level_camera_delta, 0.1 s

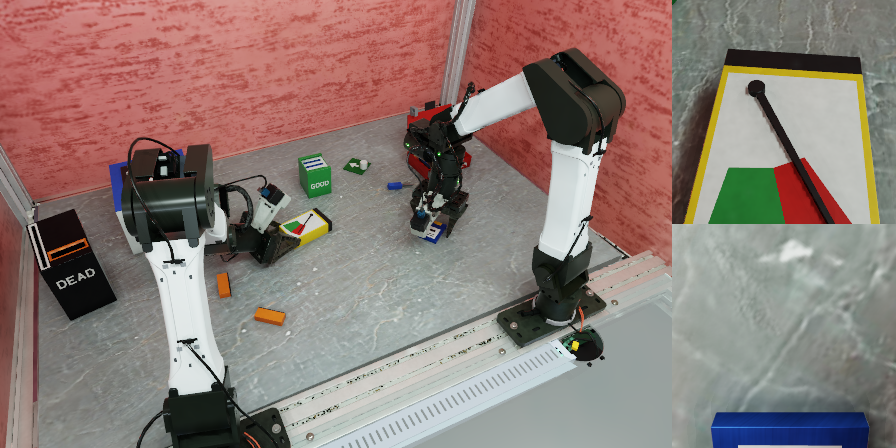R 206 685 751, -5 100 -8, -85 0 53, 67. L -111 680 722, 68 47 56, 64 0 -77, 60. Camera 701, -1 67 74, 100 1 0

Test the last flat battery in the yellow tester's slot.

R497487505503500501501 L499502499500500501483
